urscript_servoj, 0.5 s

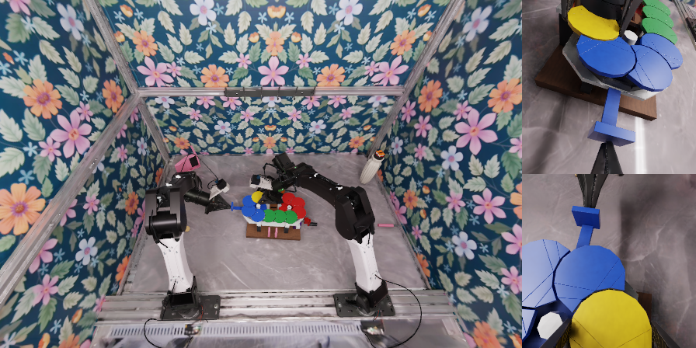R joints 32 127 107 -42 -37 -51, 393 61 110, -3 71 -70, 100 5 0, 59. L joints 6 120 84 -69 59 89, 356 198 90, -5 -86 -51, -95 -11 28, 0. Camera -119 62 883, 64 -1 -77, -1 -100 0
servoj([0.5574, 2.2180, 1.8757, -0.7382, -0.6481, -0.8956]) # right
rq_move(96) # right
servoj([0.1098, 2.0884, 1.4651, -1.1983, 1.0294, 1.5453]) # left
rq_move(255) # left

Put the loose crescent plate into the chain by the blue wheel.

servoj([0.5556, 2.2158, 1.8681, -0.7301, -0.6512, -0.8968]) # right
rq_move(55) # right
